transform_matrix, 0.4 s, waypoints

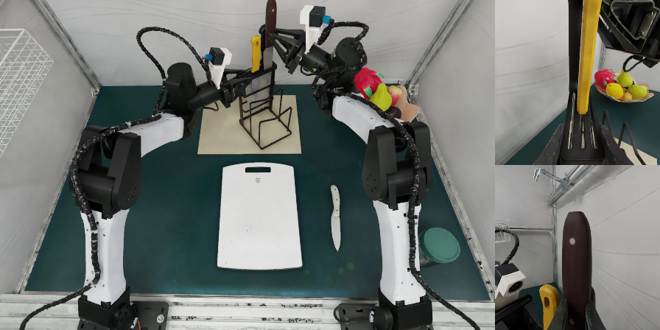R 603 -55 309, 44 85 28, 88 -47 2, 15. L 577 20 204, 53 -85 0, -85 -53 1, 32. Camera 5 -10 712, 50 3 -87, 1 -100 -3
right matrix: -0.152 0.884 0.442 0.603 -0.241 -0.467 0.851 -0.055 0.959 0.023 0.284 0.309; gripper: 0.015
left matrix: 0.007 -0.848 0.530 0.577 -0.001 -0.530 -0.848 0.020 1.000 0.006 -0.005 0.204; gripper: 0.032

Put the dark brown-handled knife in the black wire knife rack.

right matrix: -0.171 0.895 0.412 0.603 -0.244 -0.444 0.862 -0.058 0.955 0.046 0.294 0.258; gripper: 0.000
left matrix: 0.009 -0.847 0.532 0.578 0.000 -0.532 -0.847 0.021 1.000 0.007 -0.004 0.204; gripper: 0.000
